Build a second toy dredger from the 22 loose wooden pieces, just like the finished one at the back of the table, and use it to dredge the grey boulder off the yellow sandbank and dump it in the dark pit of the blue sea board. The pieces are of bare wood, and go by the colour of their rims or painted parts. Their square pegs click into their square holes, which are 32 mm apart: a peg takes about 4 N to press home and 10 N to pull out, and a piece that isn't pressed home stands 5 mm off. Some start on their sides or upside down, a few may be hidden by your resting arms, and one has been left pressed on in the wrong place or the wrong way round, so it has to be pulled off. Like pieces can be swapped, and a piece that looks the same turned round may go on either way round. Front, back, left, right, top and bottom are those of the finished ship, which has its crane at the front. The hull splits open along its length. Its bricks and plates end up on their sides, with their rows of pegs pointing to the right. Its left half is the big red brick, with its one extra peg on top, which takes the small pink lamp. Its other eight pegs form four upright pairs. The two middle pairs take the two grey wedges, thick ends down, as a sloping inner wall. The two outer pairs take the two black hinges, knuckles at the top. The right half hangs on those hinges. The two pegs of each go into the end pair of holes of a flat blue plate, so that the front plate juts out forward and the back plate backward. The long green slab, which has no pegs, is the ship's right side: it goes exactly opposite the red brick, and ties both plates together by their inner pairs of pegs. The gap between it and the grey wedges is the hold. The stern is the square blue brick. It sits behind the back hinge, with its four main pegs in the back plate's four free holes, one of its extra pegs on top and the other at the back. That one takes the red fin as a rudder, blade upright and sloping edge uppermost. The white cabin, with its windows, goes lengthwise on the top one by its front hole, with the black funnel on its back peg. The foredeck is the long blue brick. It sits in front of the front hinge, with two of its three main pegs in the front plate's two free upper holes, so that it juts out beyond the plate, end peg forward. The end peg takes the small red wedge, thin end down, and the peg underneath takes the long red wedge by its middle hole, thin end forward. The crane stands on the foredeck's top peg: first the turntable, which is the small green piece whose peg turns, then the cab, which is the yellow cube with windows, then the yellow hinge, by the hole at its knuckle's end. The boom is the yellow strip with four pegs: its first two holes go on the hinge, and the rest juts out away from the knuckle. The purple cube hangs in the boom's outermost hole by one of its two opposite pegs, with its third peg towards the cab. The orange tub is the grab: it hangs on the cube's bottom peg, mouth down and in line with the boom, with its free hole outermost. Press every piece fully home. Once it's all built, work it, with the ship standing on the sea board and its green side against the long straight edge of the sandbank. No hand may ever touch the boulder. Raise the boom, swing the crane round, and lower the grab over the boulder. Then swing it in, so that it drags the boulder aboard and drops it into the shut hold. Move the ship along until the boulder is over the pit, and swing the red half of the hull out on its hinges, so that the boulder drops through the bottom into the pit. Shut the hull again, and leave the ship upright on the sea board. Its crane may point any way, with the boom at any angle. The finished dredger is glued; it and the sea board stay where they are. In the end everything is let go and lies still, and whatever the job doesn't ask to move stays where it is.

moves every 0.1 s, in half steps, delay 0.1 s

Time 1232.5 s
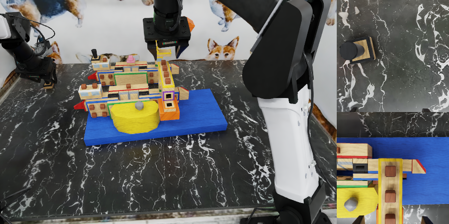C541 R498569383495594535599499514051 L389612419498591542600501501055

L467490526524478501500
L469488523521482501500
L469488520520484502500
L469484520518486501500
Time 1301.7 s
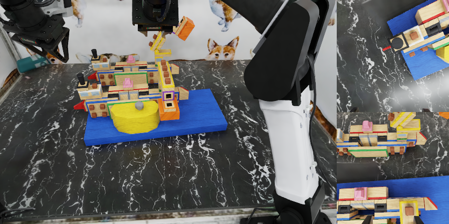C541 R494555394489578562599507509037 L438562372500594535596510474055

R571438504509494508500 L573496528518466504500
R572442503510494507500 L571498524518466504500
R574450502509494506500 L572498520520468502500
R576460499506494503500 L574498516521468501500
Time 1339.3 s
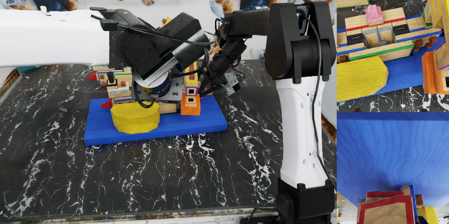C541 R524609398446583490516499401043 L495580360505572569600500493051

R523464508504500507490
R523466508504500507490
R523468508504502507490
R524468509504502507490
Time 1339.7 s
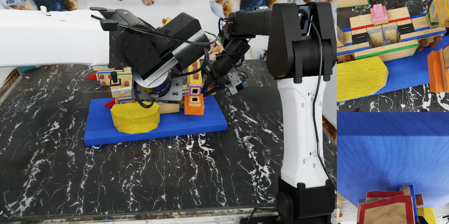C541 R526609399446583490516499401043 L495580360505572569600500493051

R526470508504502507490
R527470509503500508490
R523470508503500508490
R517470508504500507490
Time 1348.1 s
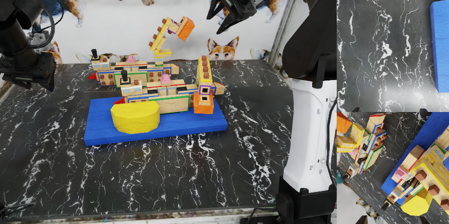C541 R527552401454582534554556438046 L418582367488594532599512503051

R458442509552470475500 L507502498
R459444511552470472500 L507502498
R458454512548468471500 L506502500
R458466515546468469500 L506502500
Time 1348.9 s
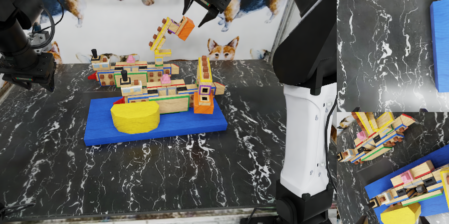C541 R513549399463582545583550477046 L418582367488594532599512502051

R457558525519470457500 L506502500
R457578528512470456500 L507502498
R468556530511478469500 L507502498
R471560527509480470500 L506502500
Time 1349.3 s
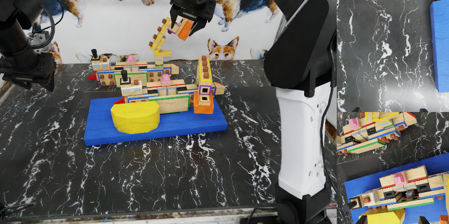C541 R506560399474587542595531493046 L418582367488594532599512502051

R472564523509478467500 L504502499
R472556520508480472500 L506502500
R466568518505478472500 L507502498
R471572519505480472500 L507502498
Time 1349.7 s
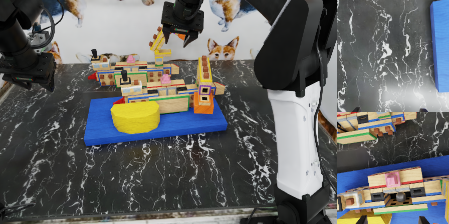C541 R503569398483591539598518503046 L418582367488594532599512502051

R475574517504482473500 L506502500
R476568519505484477500 L504502499
R481558520505488483500 L504502499
R485548519507490487500 L507502498
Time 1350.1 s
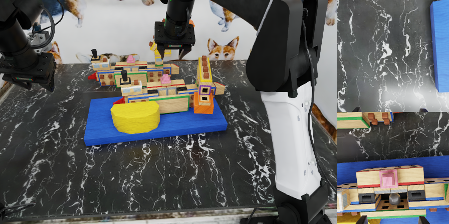C541 R501579397490593535599507510046 L418582367488594532599512502051

R485538521507492490500 L507502498
R485534519507492493500 L507502498
R485526519507494493500 L507502498
R485528516506494494500 L506502500
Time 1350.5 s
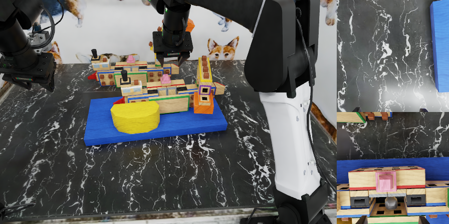C541 R501584398492593535599503513046 L418582367488594532599512502051

R485526516506494494500 L506502500
R486530514506494494500 L504502499
R486528514506494494500 L504502499
R486522514504496496500 L504502499
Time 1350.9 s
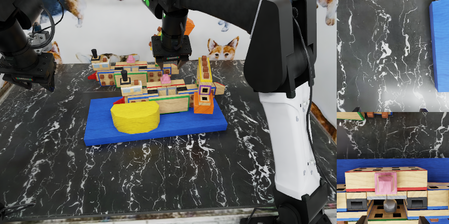C541 R500587398494594535599501515046 L418582367488594532599512502051

R486512514506496497500 L504502499
R488510516506498497500 L504502499
R488510516506498497500
R488510516
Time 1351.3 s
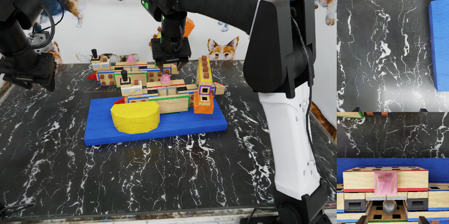C541 R500587398494594535599500515046 L419582366489594531599511502051

R486510514
R486508514
R486506514
R488506516
R488506516
R488506516
R488506516
R488506516506498500500
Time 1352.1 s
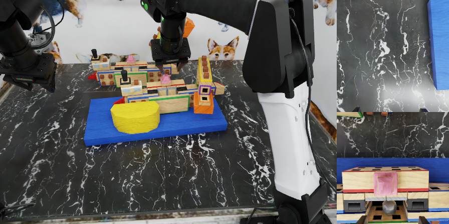C541 R500587398495594535599500516046 L419582366489595530599511501051

R488506516
R488504513
R489500512
R490500510
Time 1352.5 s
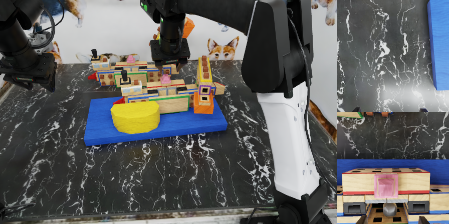C541 R500588398495593535599500516046 L419582366489595531599511501051

R490500510
R490500510
R492500511
R492500511
R490500510
R492502511
R490500510
R490500510
R493502510
R493502510
R493502510
R493502510
R494502509
R494504509
R496504507
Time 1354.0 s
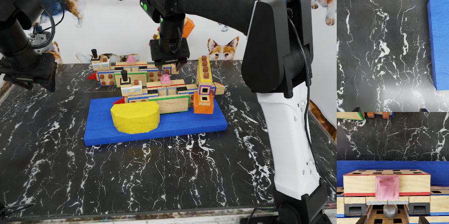C541 R499588399494593536599500516046 L419582366489595531599511501051

R496504507
R496504507
R496504504
R496504504
R497504506
R497504506
R494504506
R494504506
R496504504
R496504504
R494504506
R494504506
R496504504
R496504504
R496504504
R496504504
R496504504
R496504504
R497504503
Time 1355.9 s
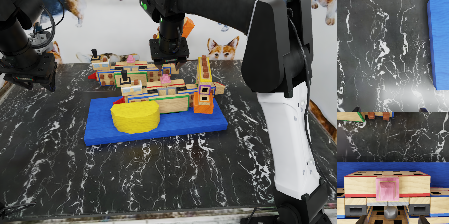C541 R499588399494593537599499516046 L419582366489595531599511501051

R497504503
hold
hold
hold
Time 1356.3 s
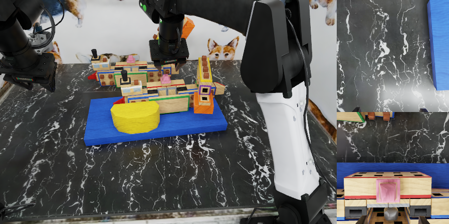C541 R499588399495593537599499516046 L419582366489595531599511501051

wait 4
R499496501
hold
R495518511
R490536519503502503500
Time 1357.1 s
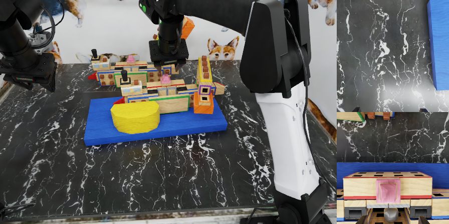C541 R498589400494593537599499517046 L419582366489595531599511501051

R490550521
R495548517
R496542516
R499532516
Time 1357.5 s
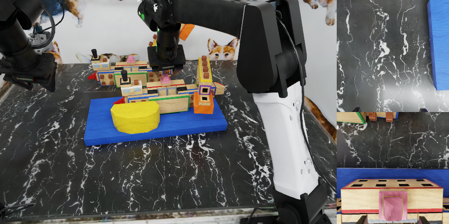C541 R497595402494592538599500517046 L419582366489595531599511501051

R502530513
R506530511
R507528510
R507528507
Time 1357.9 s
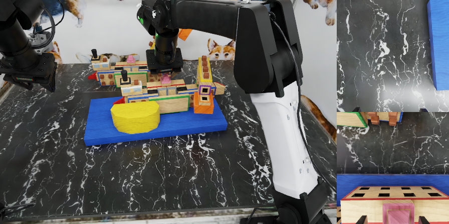C541 R495598404493592539599500517046 L419582366489595531599511501051

R507528507
R509526506
R509524503
R509522503
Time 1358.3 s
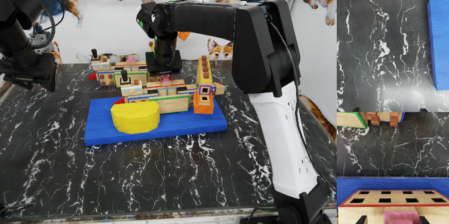C541 R495600405494592539599500517046 L419582366489595531599511501051

R510520501
R508518500
R508516500
R508516500
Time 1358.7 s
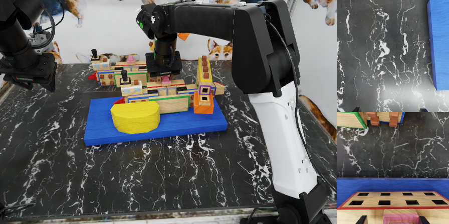C541 R495600405494592539599500517046 L419582366489595531599511501051

R508516500
R508516500
R508516500
R508514500
R510514498
R507508498
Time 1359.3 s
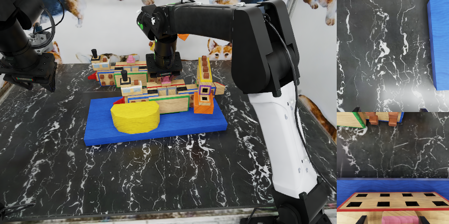C541 R496602405494592539599499517046 L419582366489595531599511501051

R504504499
hold
R503502497
R503502497
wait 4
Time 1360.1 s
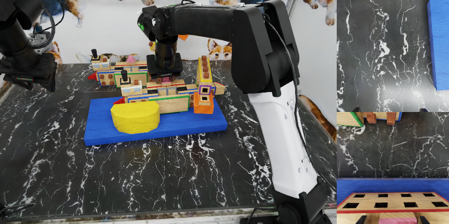C541 R496602405494592538599500516046 L419582366489595531599511501051

hold
hold
hold
hold
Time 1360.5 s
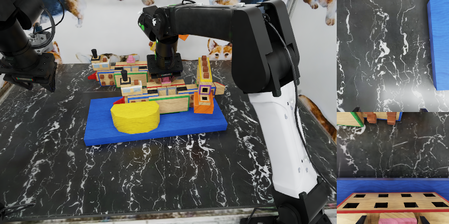C541 R496602405494592538599500516046 L419582366489595531599511501051

R503500497
R503500497
R503500497
R503500497499500499460
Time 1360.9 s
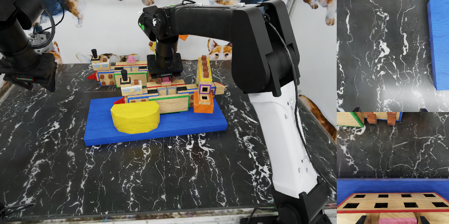C541 R496602406494592539599500516038 L419582366489595531599511501051

R503500497499500499460
R499500496499500499469
R497500494499500499469
R497502494499500499469
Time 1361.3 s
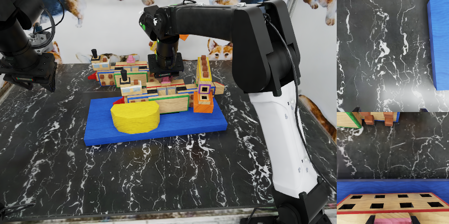C541 R497602406494592539599500516031 L419582366489595531599511501051

R497500494
R497502494
R497502494
R497500494
R497502494
R497502494
R497502494
R497502494
R497500494
R500502494
R501502496
R501500496
R501502496
R501502496
R501500496
R501502496
R501502496
R501500496
R501502496
R503502497
R501502496
R501502496
R501502496
R501502496
R501502496
R501494496507500501490
R501488493516500504490
R501484493523500505490
R499480496527500504490
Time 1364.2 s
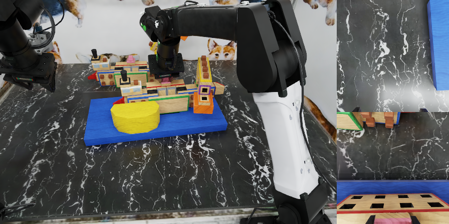C541 R497601405492589545599501516031 L419582366489595531599511501051

R500482494526500502490
R498482493527500501490
R498482493528500502490
R500482492528500502490
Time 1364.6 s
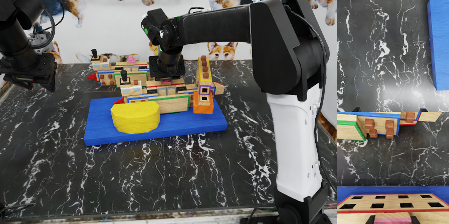C541 R497600405490582557599501516031 L419582366489595531599511501051

R500484492527500504490
R500484492526500502490
R500486492526500502490
R500486492526502502490
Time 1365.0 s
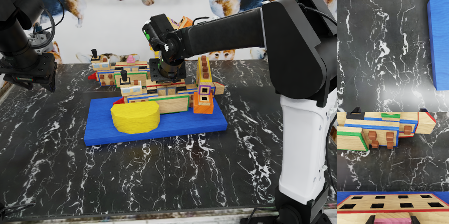C541 R497598404488573567599501516031 L419582366489595531599511501051

R501490490518502501490
R501494493510502498490
R500496494
R500496494
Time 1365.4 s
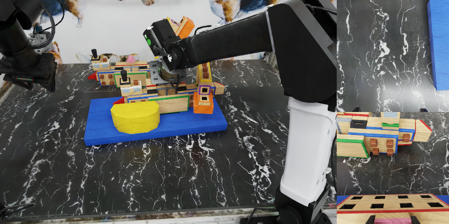C541 R497597403488568573599501516031 L419582366489595531599511501051

R500496494
R500496494
R500496494
R500496494
R500498494
R501498496
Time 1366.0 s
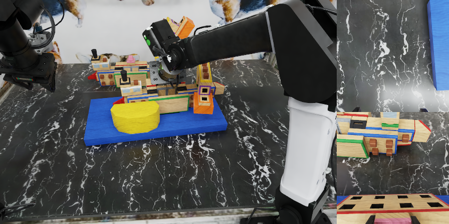C541 R497597403489567573599500516031 L419582366489595531599511501051

R501498496
R501498496
R501498496
R501498496
R500498494
R501498496
R501498496
R501498496
R501498496
R501498496
R501498496
R500498497
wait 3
R501504501490500499490
R500508506482500496490
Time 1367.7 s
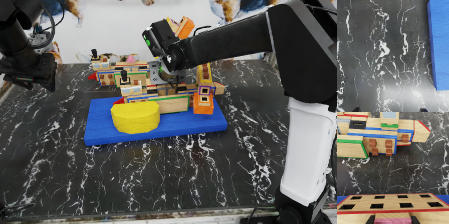C541 R497597403489567573599500515031 L419582366489595531599511501051

R500510508473500496490
R497516514470498496490
R495516517469496498490
R493516516467496499490
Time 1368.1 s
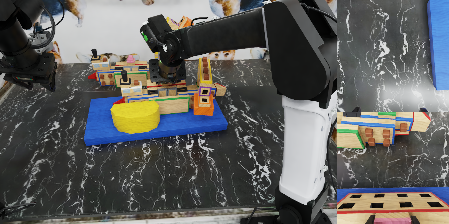C541 R497599403493578562599498514031 L419582366489595531599511501051

R492516514467496499490
R493516513467496499490
R493516513467496499490
R493516513467496499490
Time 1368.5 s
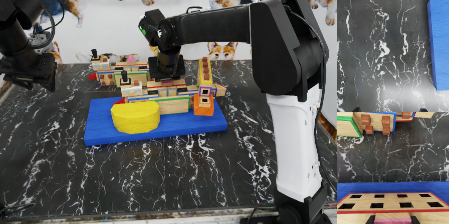C541 R497600404495587550599498514031 L419582366489595531599511501051

R493516513467498499490
R495516511469498501490
R497518506475498500490
R500520503482498502490
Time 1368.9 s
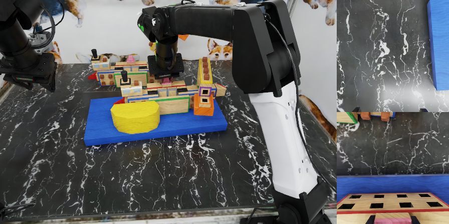C541 R497602404497594535599497514031 L419582366489595531599511501051

R500524500487496502490
R501528499489496500490
R503534497487496499490
R506538494484496499490
R507542493483496497490
R506542491483496497490
R506542491483496497490
R506542491483496497490
R507542493483496497490
R506542491483496497490
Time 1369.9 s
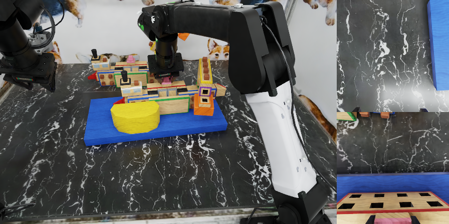C541 R497602404497594535599497514031 L419582366489595531599511501051

R504542490483496497490
R503542489483496497490
R503542489483496497490
R503542489486496497490
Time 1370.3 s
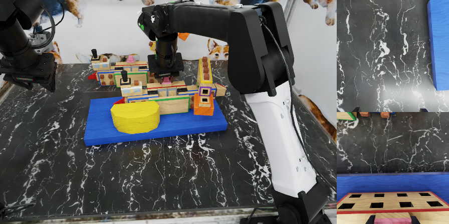C541 R497602404497594534599497514031 L419582366489595531599511501051

R503542489486496497490
R503532491489498497490
R503520497493498499490
R503512500496500499490
R503502503500500500490
R503502503500500500521
R503502503500500500521
R501502501499500501519
R492502506
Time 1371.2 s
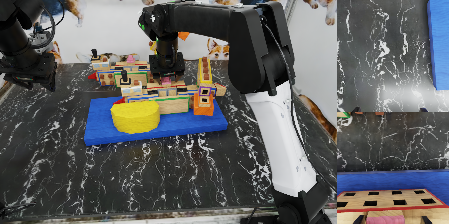C541 R499602404500594534599495513050 L419582366489595531599511501051

R492502506
R490502504
R490502504
R490502504
R490502504
R490502504
R492502506
R490502504
R490502504
R490502504
R491482497
R493462490
R493444485
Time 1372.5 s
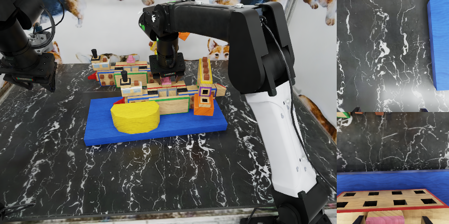C541 R499602403499595532599496514051 L419582366489595531599511501051

R495424485504500504500
R503384497514502508500
R513352507521502510500
R537330511529504514500
